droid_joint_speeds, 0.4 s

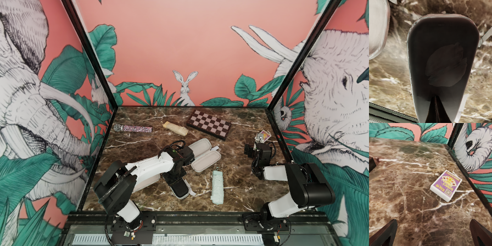R joints 3 88 22 40 22 -3, 373 -352 73, 83 -35 -43, -28 -93 22, 93. L joints -46 89 57 -58 -1 -80, 175 121 54, -1 1 -100, 56 -83 -1, 0. Camera -129 87 894, 63 -2 -78, 0 -100 2

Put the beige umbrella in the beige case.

[0.00, 0.00, 0.00, 0.00, 0.00, 0.00, 0.00, -0.01, -0.11, 0.45, -0.55, 0.00, -0.01, 1.00]
